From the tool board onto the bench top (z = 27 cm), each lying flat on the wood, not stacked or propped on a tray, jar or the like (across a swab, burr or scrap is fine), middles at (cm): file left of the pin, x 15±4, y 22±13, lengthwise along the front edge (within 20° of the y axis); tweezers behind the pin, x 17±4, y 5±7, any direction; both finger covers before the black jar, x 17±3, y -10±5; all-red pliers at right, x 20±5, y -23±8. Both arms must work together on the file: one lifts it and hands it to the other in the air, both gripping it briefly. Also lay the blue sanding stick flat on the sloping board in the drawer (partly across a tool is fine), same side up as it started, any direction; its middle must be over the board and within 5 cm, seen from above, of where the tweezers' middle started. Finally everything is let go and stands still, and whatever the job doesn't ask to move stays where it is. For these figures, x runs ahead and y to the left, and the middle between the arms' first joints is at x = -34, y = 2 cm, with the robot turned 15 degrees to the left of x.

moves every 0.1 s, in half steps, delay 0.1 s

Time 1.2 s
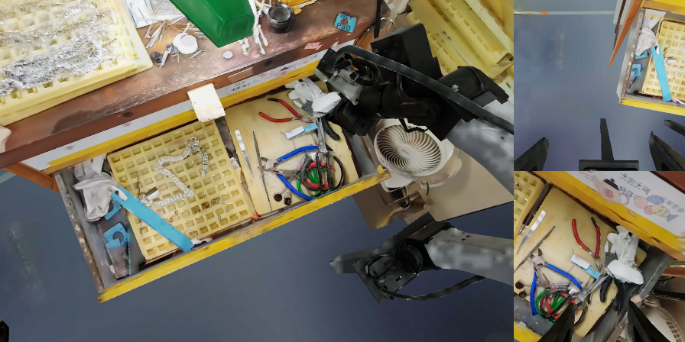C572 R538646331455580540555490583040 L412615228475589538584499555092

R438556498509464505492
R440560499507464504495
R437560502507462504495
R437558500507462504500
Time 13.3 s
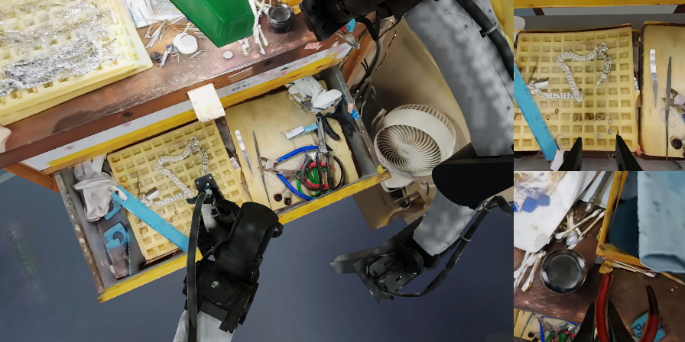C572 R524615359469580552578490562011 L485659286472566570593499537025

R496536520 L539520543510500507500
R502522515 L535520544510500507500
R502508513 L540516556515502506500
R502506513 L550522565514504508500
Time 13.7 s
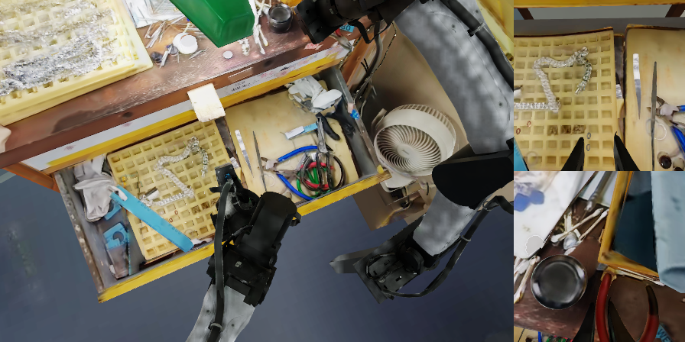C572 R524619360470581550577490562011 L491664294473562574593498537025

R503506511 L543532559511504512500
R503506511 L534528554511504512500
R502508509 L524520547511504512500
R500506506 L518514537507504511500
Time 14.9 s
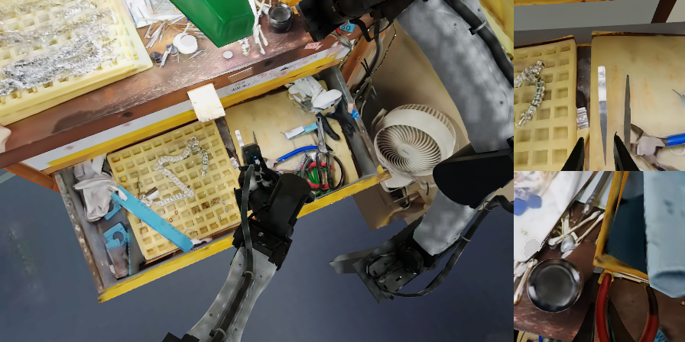C572 R524619361468580550578492562011 L498674308473554580595501531025

R501506504 L497500518
R501506502 L500500515
R499506502 L500498513
R499506502 L500500513
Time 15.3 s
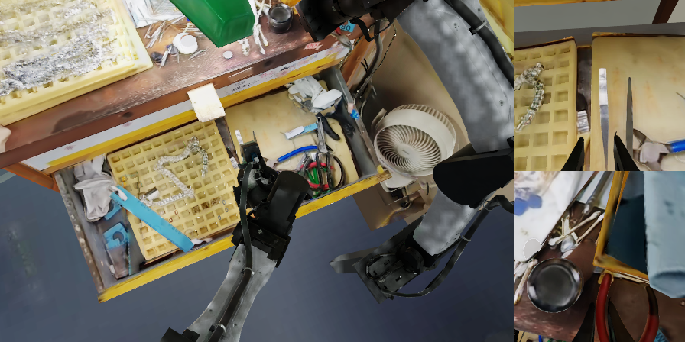C572 R524619361468580550578492563011 L498674308473554580595501531025

R499506502 L500500513
R499506502 L497500510
R499506502 L496500505
R499506502 L497498503
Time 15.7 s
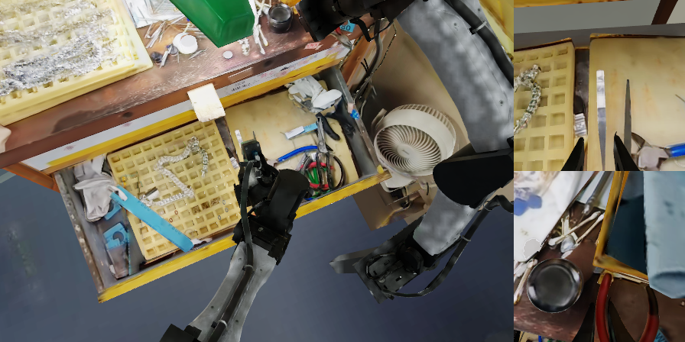C572 R524619361468580550578492563011 L498675310473553580595501531025

R499506502
R499506502
R499506502
R500506500
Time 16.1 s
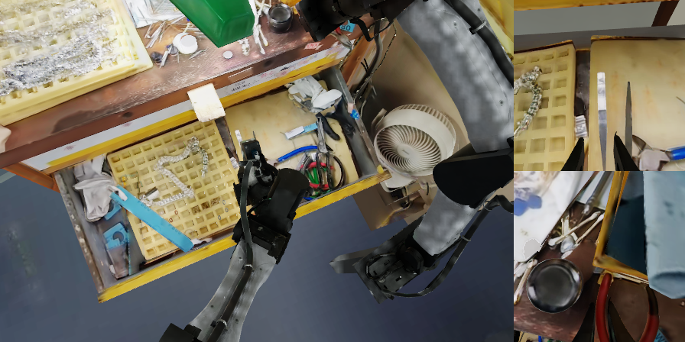C572 R524619361468580550578492563011 L498674310472553580595502532025

R500504500
R500504500498500499523 L498506508
R500502500498500499523 L497510516
R500500500500500500518 L495510515
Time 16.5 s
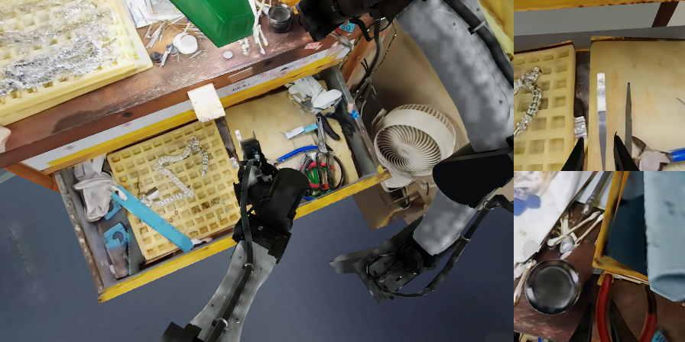C572 R525619362469580551578491562032 L498675311472552581595501532025

R496500493 L496512513
R495500490 L498508514
R495500490 L500508515
R495500490 L501508511
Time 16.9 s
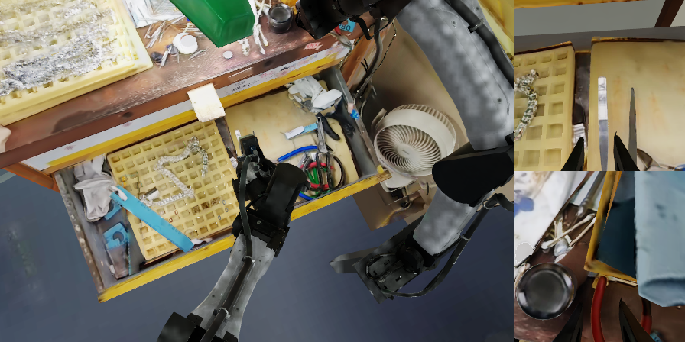C572 R525619363469580551578491562033 L497676313471552580594502533025

R498500491 L501510511
R500500494 L502510513
R500500494 L502510513
R500500494 L504508507
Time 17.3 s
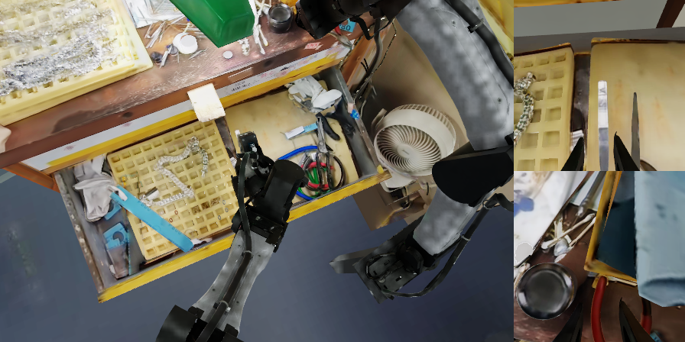C572 R525619363469580551578491562033 L496677315470552580594502533025

R500500494 L505504504
R500500494 L506502502
R500500494 L506502502
R500500494 L506504500
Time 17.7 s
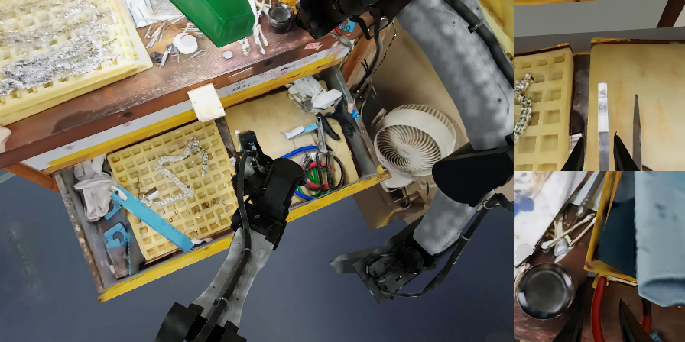C572 R525619363469580551578491562033 L496678316471552580594502533025

R499500496 L504502499
R499498496
R499498496
hold
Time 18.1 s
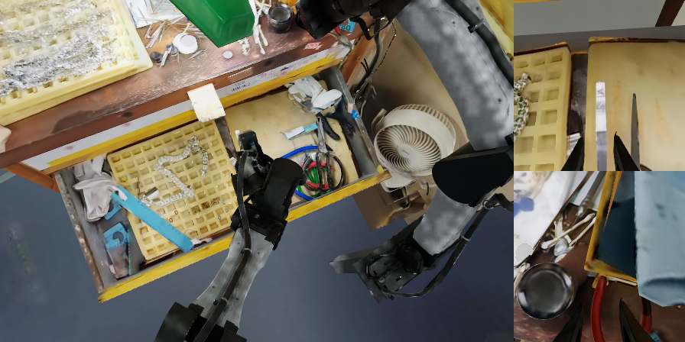C572 R525619363469580551578491562033 L496678316472552580595502532025

hold
hold
hold
R501496498 L500502500501500498475
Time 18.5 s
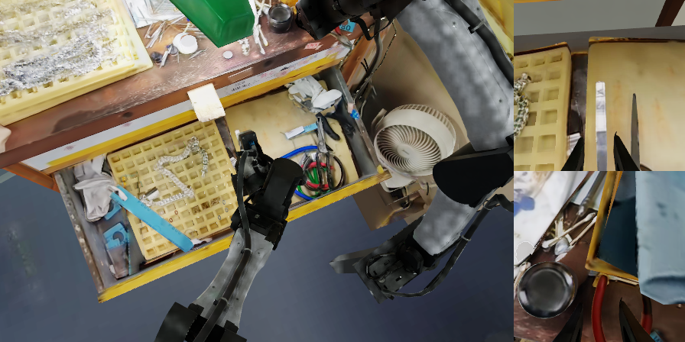C572 R525619362469580551578491562033 L496678316472552580595502532025

R501494498 L500502500500500500475
R501488496501500502500 L511504499499504498491
R502482494 L505506497498502499491
R504474493505500504500 L503502497498502499491
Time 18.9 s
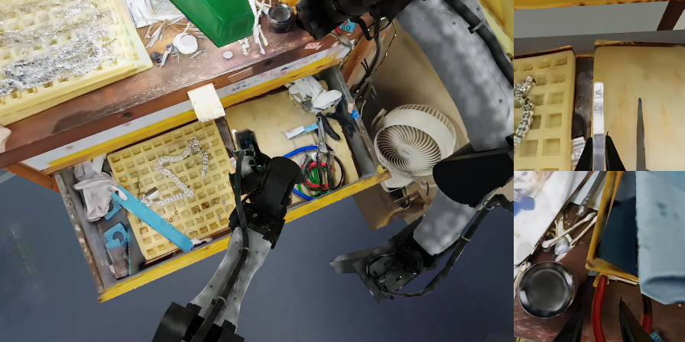C572 R525619362469580551578491562033 L495677316471552580594502533010

R505466491507500506500 L503500497
R507458492510500507500 L504490499501500498491
R509450490510500507500 L504478501503500497491
R509446484512500508500 L506462502506502495491
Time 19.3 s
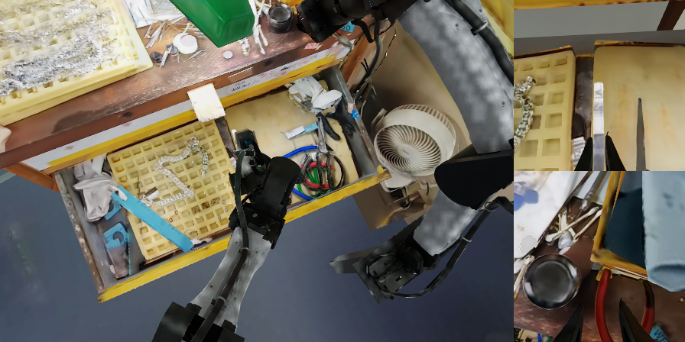C572 R525619360469581550578491562033 L495677316471552580594502533010

R506440481516502511500 L506450502508502494491
R505440483516502511500 L506446502510502495491
R506438487517502511500 L506440495510500495491
R506440493517504511500 L501438488509496498491
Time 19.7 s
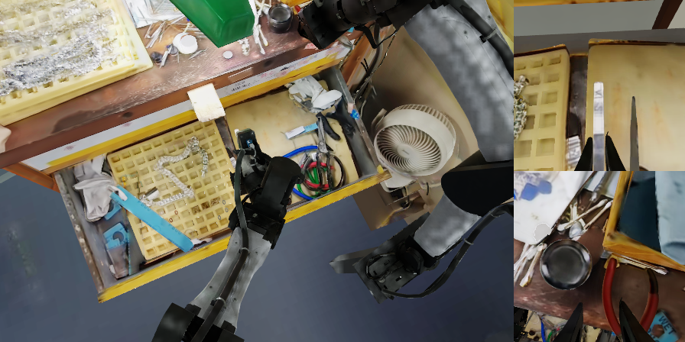C572 R525617356468581549577491564033 L497677317474553581595499531010

R506444495516504511500 L501436484511494499491
R505444497516506511500 L502438480511494499491
R507446498516506511500 L502446478508494500491
R507446498516506511500 L499448477508494500491
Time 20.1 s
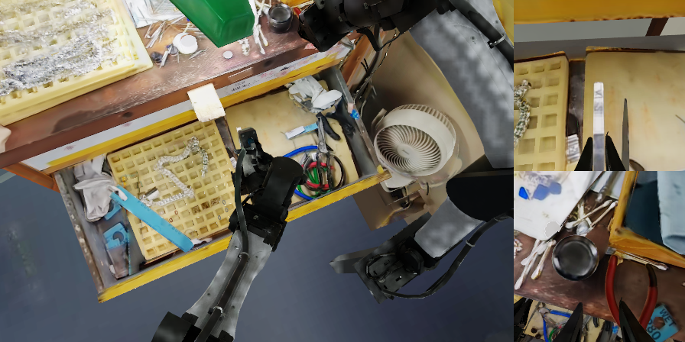C572 R525616354468581550576491564033 L498673315476552582596498529010

R509444498516506511500 L496450478508492500491
R508446502516506511500 L494452479508492500491
R507448504516506511500 L492454483508490500491
R509452505514508510500 L491458487508490500491
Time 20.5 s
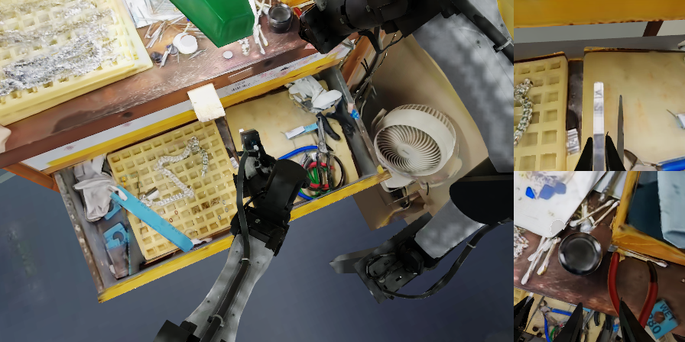C572 R525615353467580550576491564033 L499672314477552582596498529010

R508452507514508510500 L491460489508490500491
R508450509516506511500 L490460491508492500491
R507450506516506511500 L490458491508492500491
R507456506512506510500 L492464491508492500491
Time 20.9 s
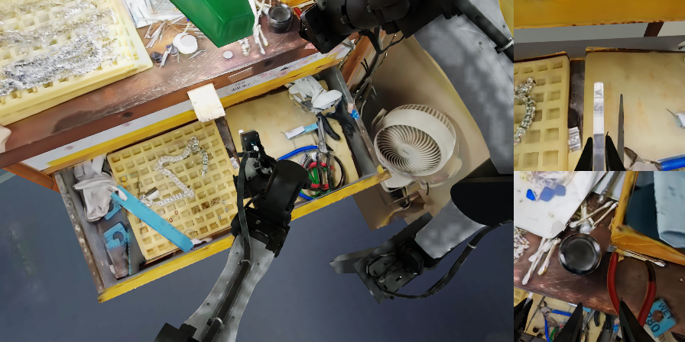C572 R525613353466578553577490563033 L499670313475552582595498530010

R507472504507504506500 L493478494506494502491
R502484507505502504500 L495496496
R502488507 L497506497
R500490506 L498506499
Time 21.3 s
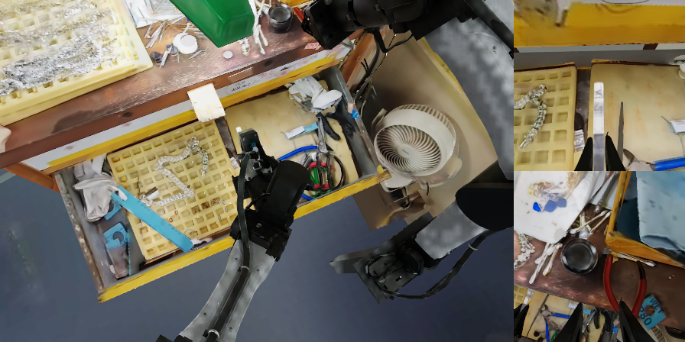C572 R525611353465576555578490562033 L498666313473549583594497533010

R501492502 L500506500
R499492502 L500504500
R499494502 L500504500
L500504500
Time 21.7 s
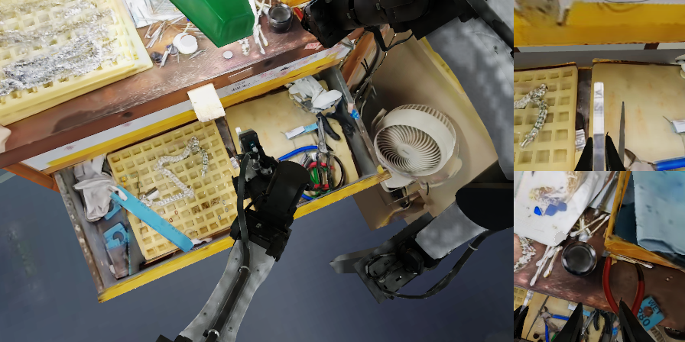C572 R525609353465575556578490562033 L498666312473549583594498533010

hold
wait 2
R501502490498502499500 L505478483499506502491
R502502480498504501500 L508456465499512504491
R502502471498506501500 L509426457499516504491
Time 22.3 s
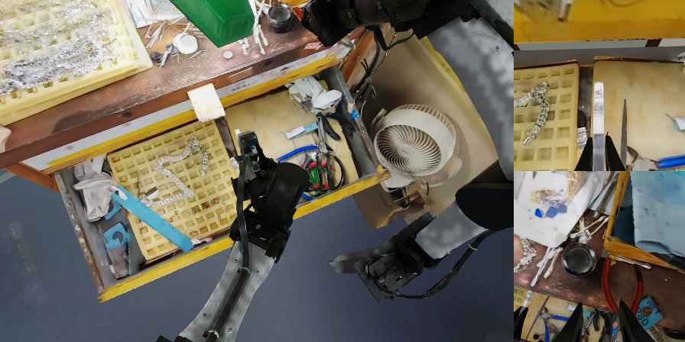C572 R526609353465575557578490561033 L497667309473550582595500532010

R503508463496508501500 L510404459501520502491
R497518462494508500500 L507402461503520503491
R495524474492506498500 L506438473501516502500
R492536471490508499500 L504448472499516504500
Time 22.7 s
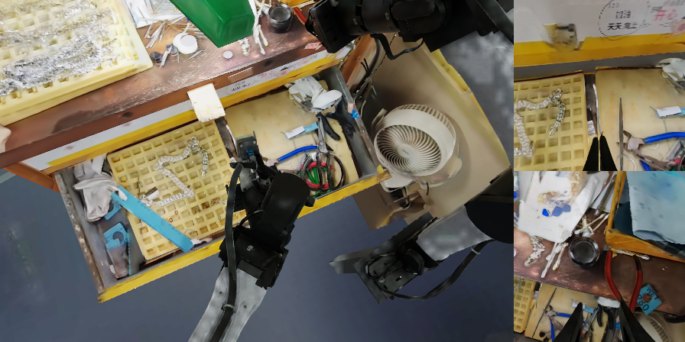C572 R526606348465573558581491559033 L497650303478548585597499525000

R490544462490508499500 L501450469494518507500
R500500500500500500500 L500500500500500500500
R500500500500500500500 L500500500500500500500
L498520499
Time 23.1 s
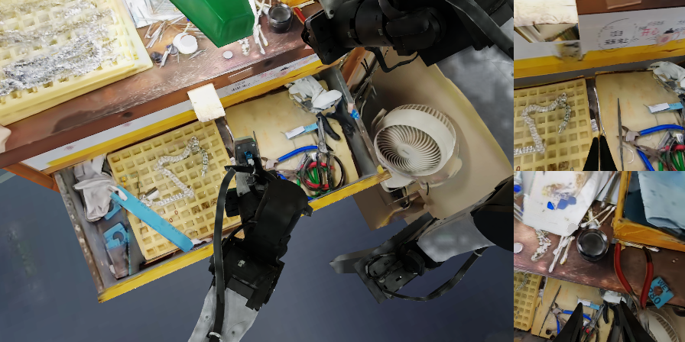C572 R526606346465572560582493557033 L496645301481548586598499522000

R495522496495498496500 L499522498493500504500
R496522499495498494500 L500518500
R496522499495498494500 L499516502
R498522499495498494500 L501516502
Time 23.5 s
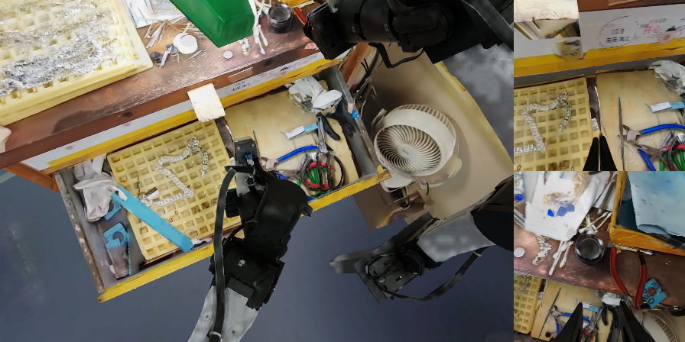C572 R526606346465572560582493557033 L496646300480549585598500522000

R498522499495498494500 L501516502
R498522499495498496500 L502542507494496500500
R498520499495498496500 L503570511491490502500
R498514499 L503590520489486501525
R498510499 L501588525490484497525
R498510499 L504568528495484494515
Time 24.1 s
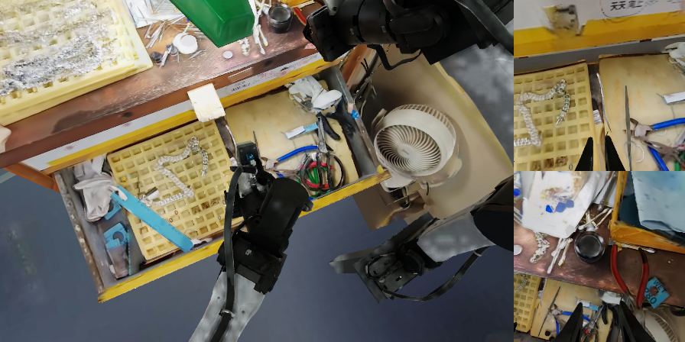C572 R526608346466574559582492557033 L496662301475556579596505526024

R498506499 L501544538502486494500
R496502501 L496530543504488495500
L491524543503488497500
L492518541503490497500
